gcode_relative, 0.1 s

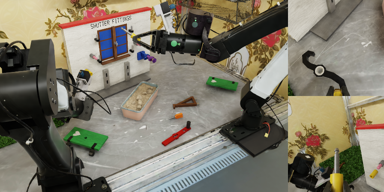R 256 -9 295, 50 86 9, 85 -47 -26, 14. L 290 173 74, 63 -50 -60, -67 -74 -10, 11. Camera -355 291 545, 73 -39 -56, -47 -88 0

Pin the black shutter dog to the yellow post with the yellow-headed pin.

T1 G91 G1 X0.0 Y0.0 Z0.0 A0.0 B0.0 C0.0 S0.0
T2 G91 G1 X2.7 Y-1.3 Z1.4 A2.1 B-2.6 C-1.5 S0.0
